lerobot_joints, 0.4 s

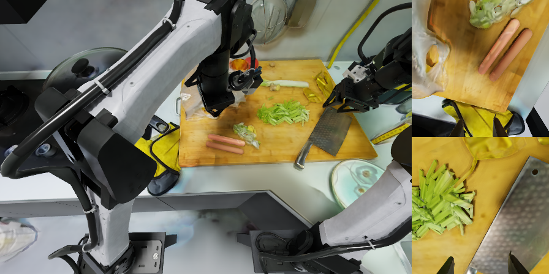R joints -29 121 109 -72 -12 -11, 397 -405 120, 20 14 -97, -27 -94 -19, 47. L joints -35 125 132 -94 1 39, 344 -15 185, 5 -5 -100, -96 -28 -4, 25. Camera 58 10 546, 48 -1 -87, -2 -100 0
{"right_j1.pos": -28.8, "right_j2.pos": 120.5, "right_j3.pos": 108.8, "right_j4.pos": -72.1, "right_j5.pos": -12.1, "right_j6.pos": -10.9, "right_grip.pos": 51, "left_j1.pos": -35.3, "left_j2.pos": 124.7, "left_j3.pos": 132.1, "left_j4.pos": -93.6, "left_j5.pos": 1.3, "left_j6.pos": 38.7, "left_grip.pos": 28}

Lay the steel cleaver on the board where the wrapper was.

{"right_j1.pos": -25.6, "right_j2.pos": 112.0, "right_j3.pos": 98.0, "right_j4.pos": -72.8, "right_j5.pos": -6.4, "right_j6.pos": 2.2, "right_grip.pos": 52, "left_j1.pos": -31.7, "left_j2.pos": 118.0, "left_j3.pos": 130.7, "left_j4.pos": -93.4, "left_j5.pos": -0.2, "left_j6.pos": 27.1, "left_grip.pos": 28}
